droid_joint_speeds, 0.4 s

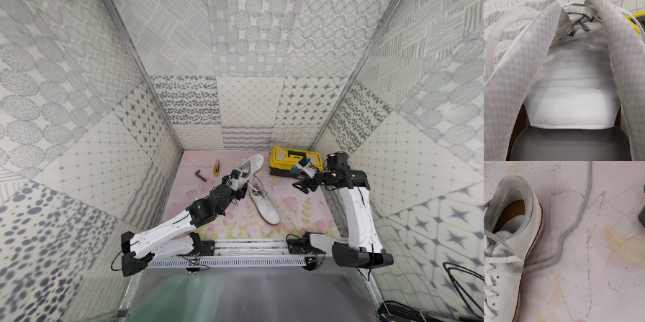R joints -4 70 90 -81 -32 -45, 252 -236 324, 44 49 -75, 74 -67 0, 90. L joints -60 56 55 -14 -30 -3, 243 61 343, 85 -48 -24, -50 -86 -5, 72. Camera -101 65 913, 63 -2 -78, -1 -100 1

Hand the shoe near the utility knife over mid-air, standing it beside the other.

[0.00, 0.00, 0.00, 0.00, 0.00, 0.00, 0.00, 0.51, -0.18, -0.09, -0.20, 1.18, 0.17, 0.66]
